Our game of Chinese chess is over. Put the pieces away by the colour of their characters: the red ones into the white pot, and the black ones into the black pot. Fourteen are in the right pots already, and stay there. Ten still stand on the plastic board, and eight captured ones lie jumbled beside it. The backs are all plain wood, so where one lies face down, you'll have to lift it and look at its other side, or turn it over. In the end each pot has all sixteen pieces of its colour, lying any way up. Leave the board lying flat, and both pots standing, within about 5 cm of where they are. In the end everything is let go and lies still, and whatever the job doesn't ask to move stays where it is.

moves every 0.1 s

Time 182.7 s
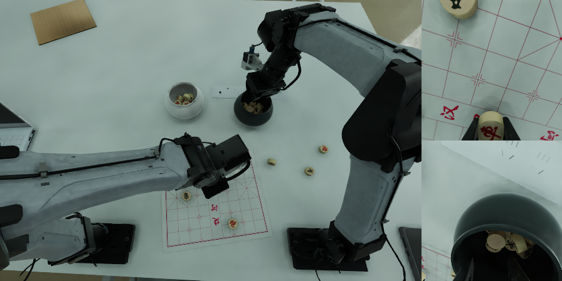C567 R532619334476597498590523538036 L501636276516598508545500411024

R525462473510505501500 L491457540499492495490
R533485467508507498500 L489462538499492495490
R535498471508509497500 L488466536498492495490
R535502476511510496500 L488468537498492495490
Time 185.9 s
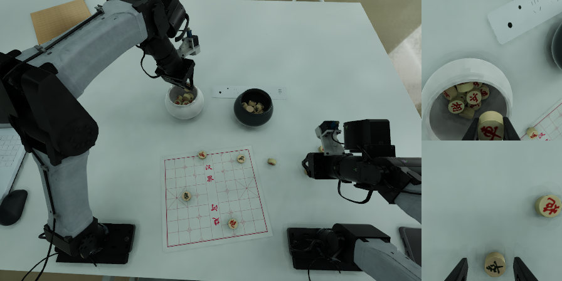C567 R575633285498594534600502501048 L480614343528596507585478453024

R504504500 L497499506
R504503500 L497498505
R504503500 L498498505
R504503500 L498498506
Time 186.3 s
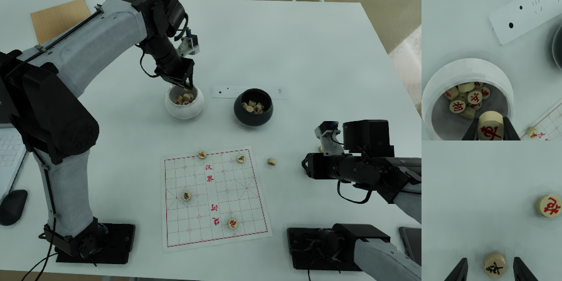C567 R575634285498594534600502501048 L480614343528596507585478453024

R503502500 L498499505
R503500501 L499500503
R502499501
R501498501
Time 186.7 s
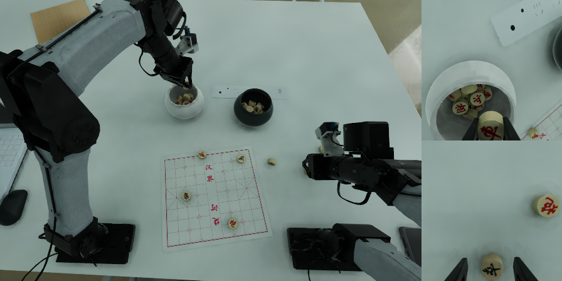C567 R576634285500594535600500501048 L479614344529595507585477453024

hold
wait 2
R501508495495501501500 L500509499499500501490
R502515491491502501500 L500518499496500502490
R501519488488502501500 L499527498494500503490
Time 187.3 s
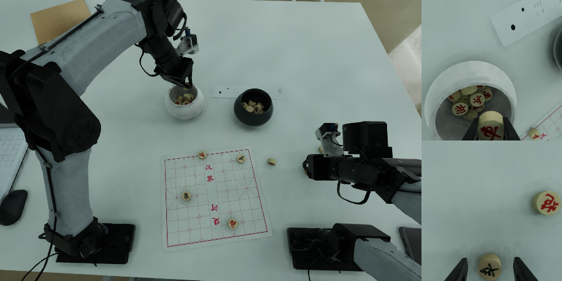C567 R577636284500595531600500500048 L479616344529596505585477453024

R500518488488501501500 L499533497493500504490
R499513491491500501500 L499529497494500503490
R499510492493500500500 L499523497495500503490
R499508494495500500488 L499517497497500502490
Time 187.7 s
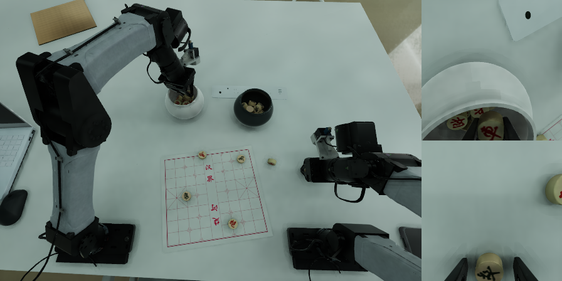C567 R577641282500597522600500499045 L479625344526597499586476454024

R499507494495500500488 L499513497497500502490
R499506495496500501471 L500508498498500501514
R500506494495500500477 L500507498499500501513
R500506493495500500489 L500491500502500500509
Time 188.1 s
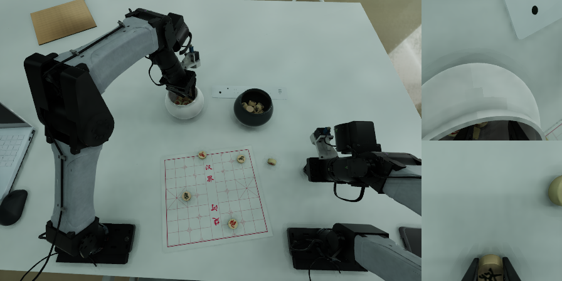C567 R576641282499598522600501500025 L479627343525597497586476455036

R500506493495500500490 L501475502506500498500
R499499494495500500490 L502460500508500497500
R499492494495500500490 L503446497510500496500
R499489495495500500490 L504440496511500496500
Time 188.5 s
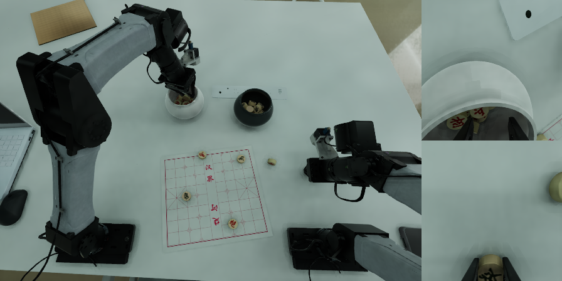C567 R577640281499598520600501499025 L479622344526596500586477454036

R493478505498499500490 L507446485511502497500
R487469515500498500490 L510459475509503499500
R486471516501498500490 L510473473506503500500
R483473518501498501490 L514482469508505501500
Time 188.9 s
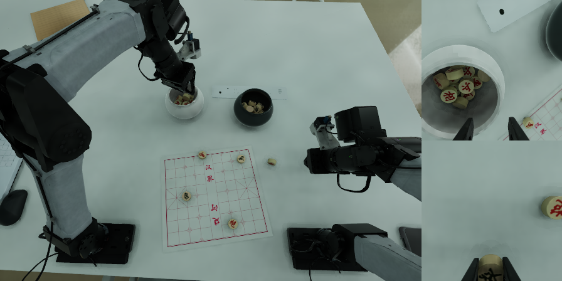C567 R573632287499597523600500503025 L481612336528596504583478450036

R482477516499497501490 L514486468509505501500
R478477521500496501490 L514488464511506502500
R477476526502495501490 L517485465514507501500
R476478527502495501490 L518488468515508500500
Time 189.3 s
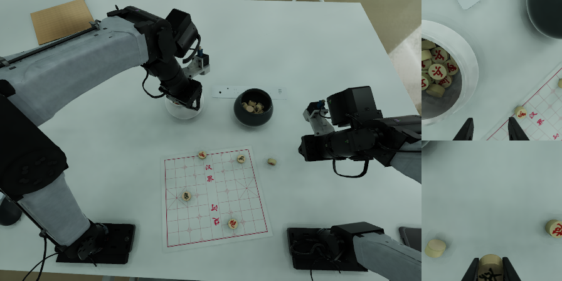C567 R567625294496596526599501510025 L485613322525597505579482441036

R476480528502495501490 L517492469515508500500
R474482530502495501490 L516496470515507500505
R474483531503494501490 L516499470515507500505
R474484532504494501490 L515502471515507500500
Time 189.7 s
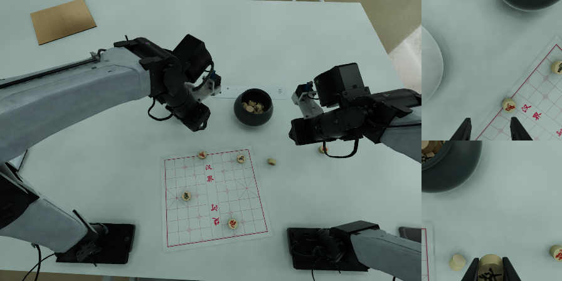C567 R559619304494595529598501518025 L490616309524597509571489431041

R473485532504494502490 L515504474515506499500
R472486535505493502490 L513508477514505499500
R471487537505493502490 L511510480513504498500
R469489538506492502490 L509511487512502498505
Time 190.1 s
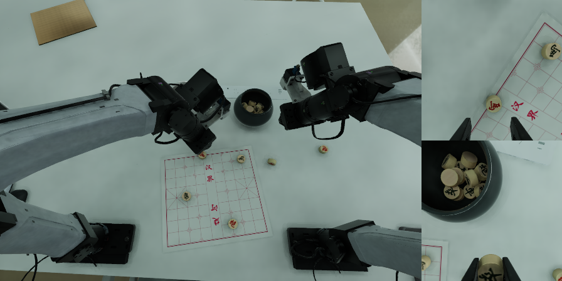C567 R552616315491594533597501524025 L493623298523596513564495424042

R468490538506492502490 L506510492511501497505
R468492537506492502490 L505508500509499497500
R469493537505492502490 L502507503507498498500
R472495533505493502490 L502505504506498498500
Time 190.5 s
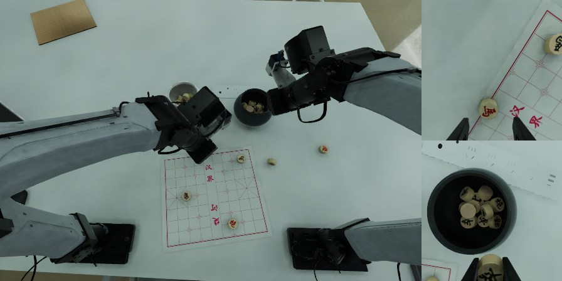C567 R544614326488592537595500530025 L494628296523596517563498423045

R474497530504494502490 L501507502504498499500
R481498519503495501490 L500506501503498500500
R482498517503496501490 L499507500
R483499516502496501490 L498510499502499501500
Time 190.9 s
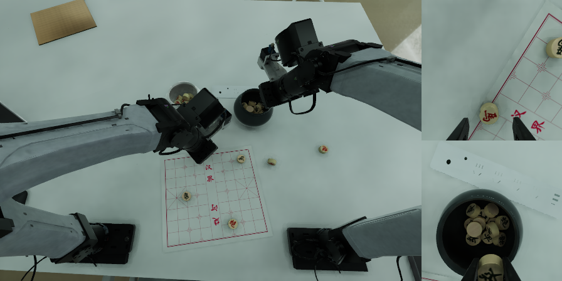C567 R540614331486591539594500534025 L494629296524596518563498423045

R485499515502497502490 L498509499
R485500515502497502490 L498509499501499502500
R486500513502497501490 L498508499
R486499512502497501490 L498507499
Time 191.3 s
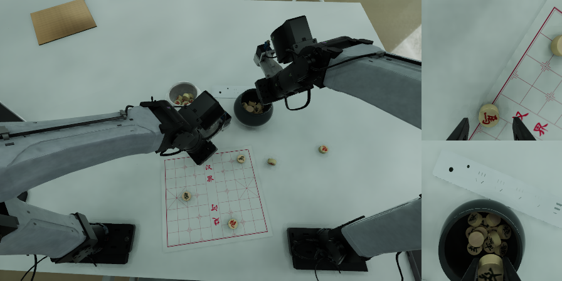C567 R538614334486591540594499535025 L494631296523596517563498423045

R486499511502497502490 L498506499
R487500511501498502490 L497507498502499502500
R488500510 L497507498
R487500510 L497506498
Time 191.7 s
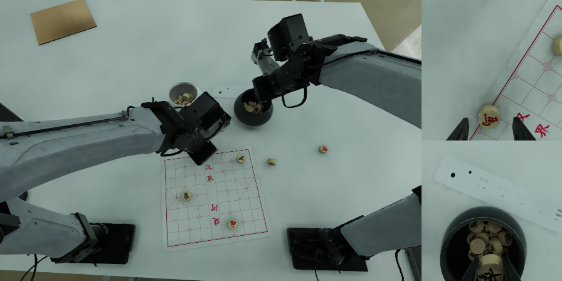C567 R536615337485590540593499536025 L493632296522596517563499423045

R487500509 L498505498
R487500509 L498504498
R488501509 L498504499
R490501506 L498504499
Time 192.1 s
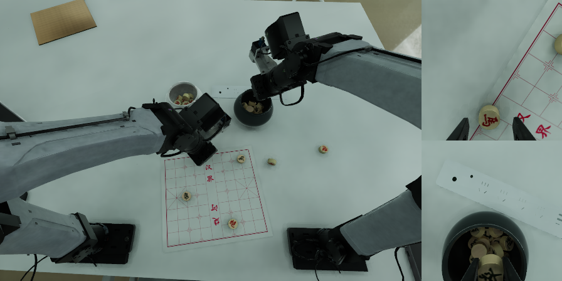C567 R535615338485590540593499536025 L493633296522596517563499423045

R490501505 L498503499
R491500504
R491500504
R491500504 L501498501
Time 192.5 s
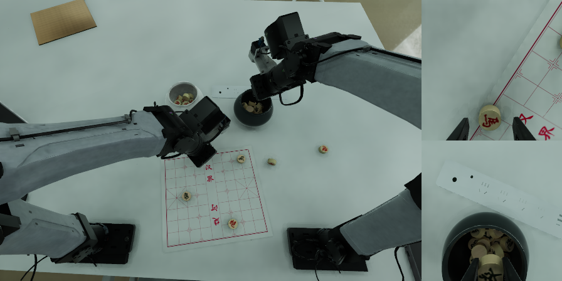C567 R535615339485590540593499537025 L493634296521596518564501423045

R491500504 L501498501
R493500502
R495500500
R498500500
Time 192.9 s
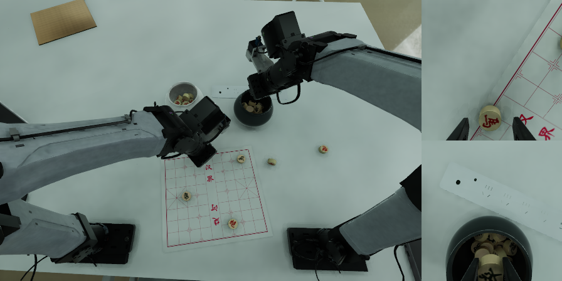C567 R533615339484590540593500538025 L493634296521596519564501423045

hold
hold
hold
hold
R500509499498500499490 L499504500499500501500
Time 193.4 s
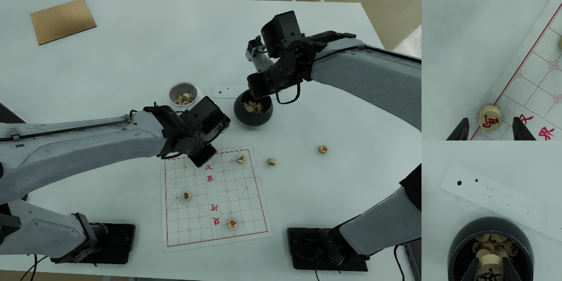C567 R533615339483590540593500538025 L493634296521596519564501423045

R501517499496500498490 L497510501498499502500
R501525498494500497490 L496515500497499503500
R501527498494500497490 L495520499496499504500
R501524497495499497490 L496519498496500504500
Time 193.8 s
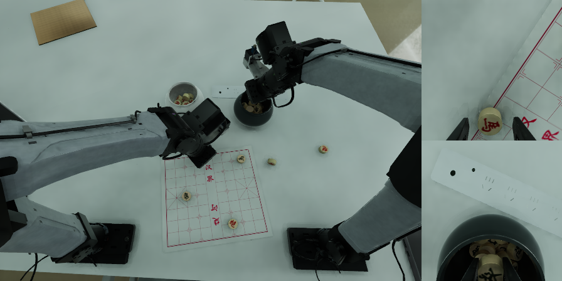C567 R533622339485593535593500538025 L492636296519597517564501423045

R501521497495500498490 L497516497496500504500
R501515498497500498490 L497513497497500503491
R501512498497500498490 L497511498497500503491
R501507499499499499514 L497509499498499502472
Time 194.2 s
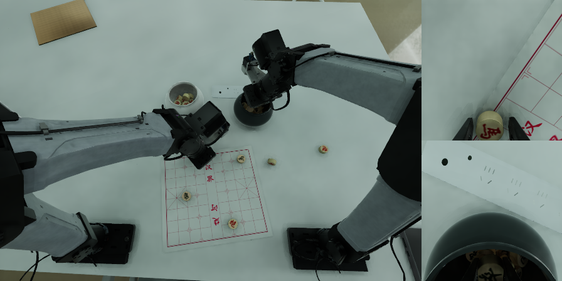C567 R533628338487594530593501537026 L492639295516598515564501423031

R501504499499499499512 L498508499498499502477
R500488501503499501509 L498498500498500502488
R499474503507500502500 L497489501498500501490
R500455500510500503500 L494474511498497502490
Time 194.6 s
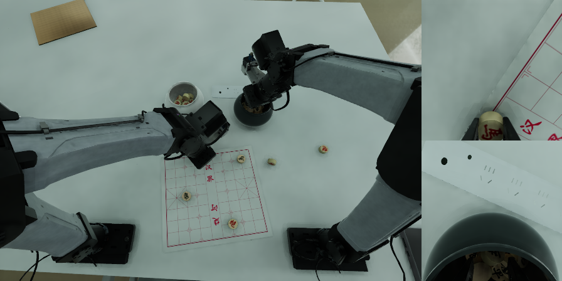C567 R533627338487594531593501537036 L492638295515598514564501423024

R501437497513500504500 L491461521498494502490
R505443483510505505500 L488456529498492501490
R509461468505510504500 L482460532497490502490
R510486469499509502500 L482477517495493503490
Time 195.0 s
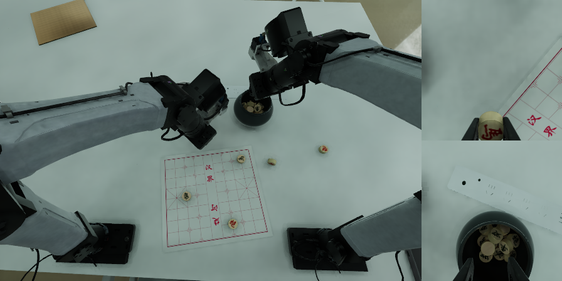C567 R533610335482589542594503534036 L491625306516597518571501430024

R513503464496513501500 L482484515494494504490
R515507462495518502500 L481489516493493505490
R518507455496522503500 L480488526493491505490
R517501456498525505500 L480487532494489504490
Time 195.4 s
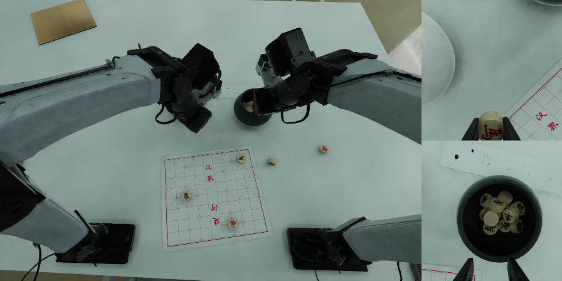C567 R535614322486592537598508519036 L487618314513598517577501436024

R517501458498527505500 L479490532493489504490
R518505460498528505500 L479493531493489504490
R518509459497529505505 L479497529493490504490
R519511458497529504505 L479499528492490504490
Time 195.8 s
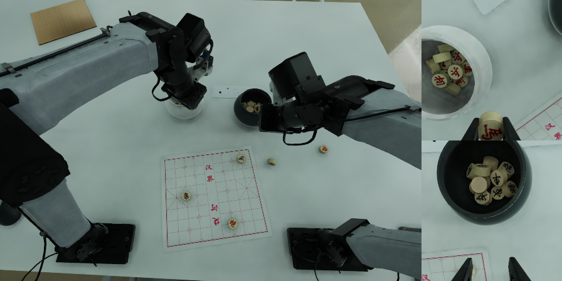C567 R538616309489593536599514494039 L483613328510598517583501444024

R519512460498527504505 L481501524493491504490
R519512462498526503500 L483503521493492503490
R520514467498522502500 L484505514493494503490
R518514472499519501500 L486505513494495503490
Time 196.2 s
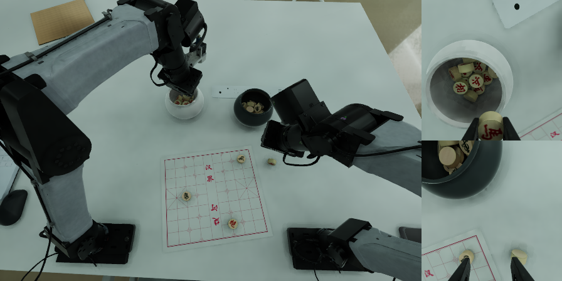C567 R541620297492593535594518472043 L480612336508599515587501450024

R516516479499514500500 L487506510494495503490
R514517485500510499500 L488506509495496502490
R511511493502506498500 L490507505495497502490
R509510496502504497505 L490507504495497502490
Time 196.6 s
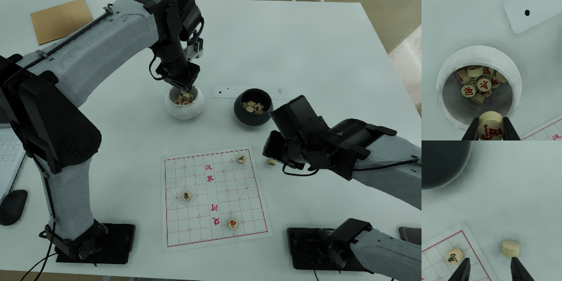C567 R544625293494594532591518463044 L478612340507599514588501453024

R508509498501502496505 L491507505495497502490
R509508498501502496500 L492507504496498502490
R510511496500501495500 L491508503496498502490
R510513495499501495500 L491508502496498502490
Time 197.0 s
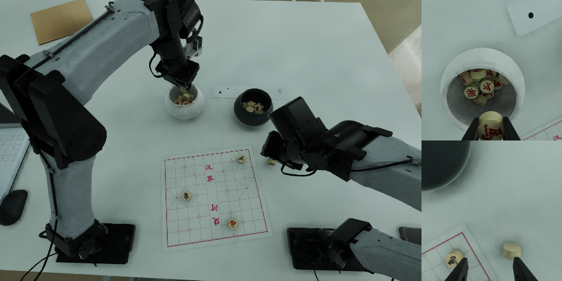C567 R543626293494594533591518463047 L477612341506599513589501454024

R510512495499501495500 L492507503496499501490
R510511495499501495500 L492507504497499501490
R510510495499501495500 L492508504496499501490
R510511495499501495500 L493508502496499501490
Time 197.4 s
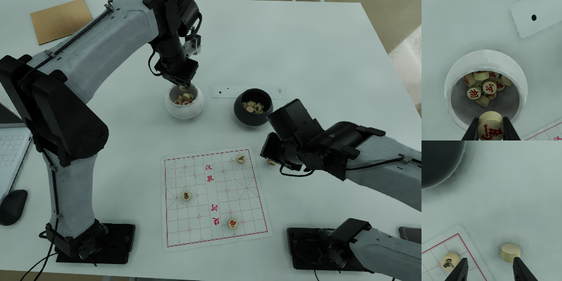C567 R544628292495595531591517462047 L477612343506599514589501455024

R510511495499501495500 L494508501497499501490
R510509495499501495500 L494508499496500501490
R510507495500500495500 L494508499496500501490
R510506496500500496500 L494508499496500501490
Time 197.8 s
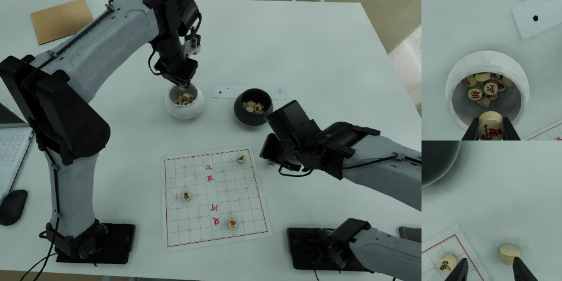C567 R544630292496595530591516462047 L476612343506599513589501455024

R510505496500500496500 L495507499497500501490
R510505496500500496500 L497504499
R510505495500501496500
R509504496500500496500
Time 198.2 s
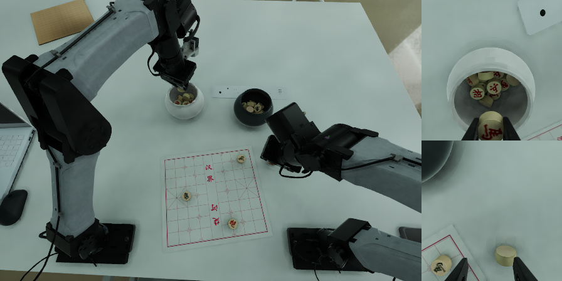C567 R545631291497595530591515462047 L475614343504599511589501455024

R506501499
R503498500
R502498500
hold
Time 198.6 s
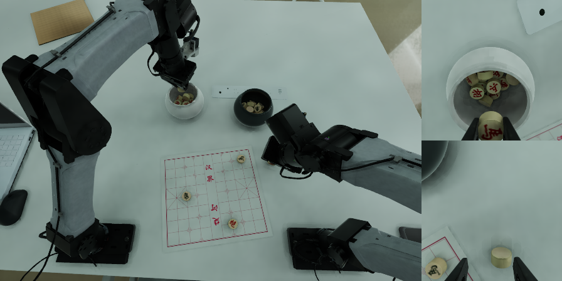C567 R546631291500595530592513462047 L475614343504599510589501455024

hold
hold
hold
hold
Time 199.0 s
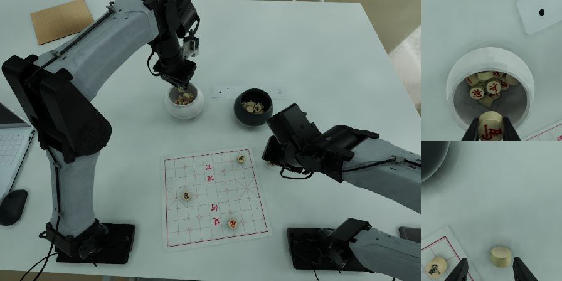C567 R546631291500595531592513462047 L475614343505599510589501455024

hold
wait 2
L500509500498500501490
L500518500496500502490
R500506498498500499500 L500526499494500503490
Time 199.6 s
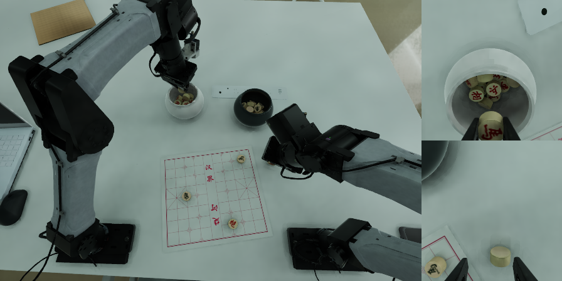C567 R546631291500595530592512462047 L475617343504600509589501455024

R501511497496500498500 L499530497493500504490
R502516495494500496500 L498526496494500503490
R503521494492501495500 L498521496495500503490
R503521493492501495500 L498515496496500502490
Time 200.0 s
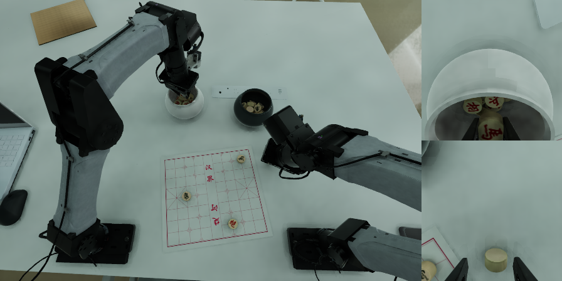C567 R547635290503597525592507462047 L475625342500600502589501455024

R504519494493501496500 L498513496497500502490
R503515495494501497500 L499509497498500502514
R503513496495501497500 L499506497498500501512
R501510497496500498500 L500491499502500499509
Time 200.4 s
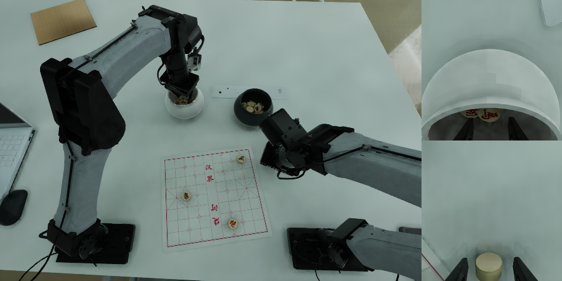C567 R548639288506598520592502461047 L475627342500600501589501455036

R501508497497500498500 L500477500505500498500
R500506498 L501462497507500497500
R500505499 L502448493509500496500
R500505499 L502445492510500495500
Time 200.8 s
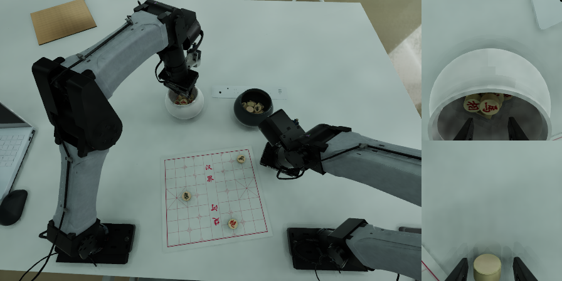C567 R548639288507598519592501461047 L475621343502600505589501455036

R500504499499501499489 L502454478508502496500
R500504499499501499489 L503469464506505497500
R500503500499501500472 L507483455505508497500
R500502500499500500477 L513486457507510495500
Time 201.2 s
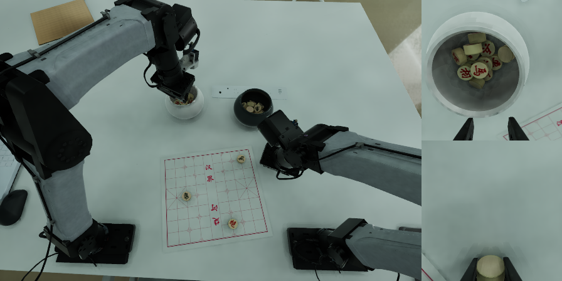C567 R548640288508598518592500461026 L474615330503600506587501451036

R499501501500500500488 L515487462509511493500
R499501501500500500490 L515489465510512492500
R498492501500500500490 L514491465510512491500
R497483502500500500490 L514493464510513491500
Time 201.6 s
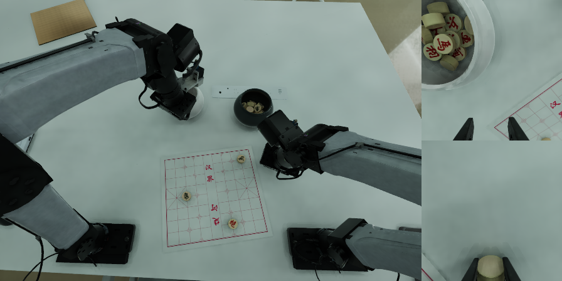C567 R548640288508598518592499462025 L476615316507599508581499441036

R488473509501498500490 L514494465510513491500
R480466516503495501490 L515494465510514491500
R483472513503495501490 L513493477509510492500
R483477513502492500490 L512494476508510492505
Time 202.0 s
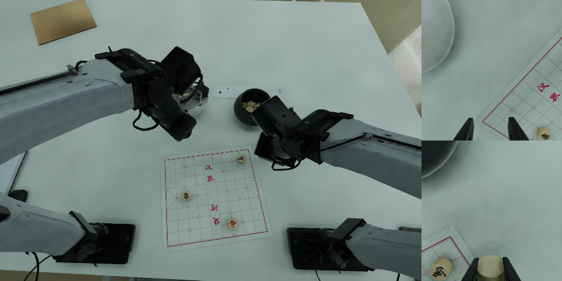C567 R542631293505597522594504465025 L479616304513598511573498432037

R482480513501490498490 L512496473508511492505
R475477519503486499490 L511500462508513493500
R470475523505485500490 L513499459508514492500
R470476523506483500490 L513498460508514491500
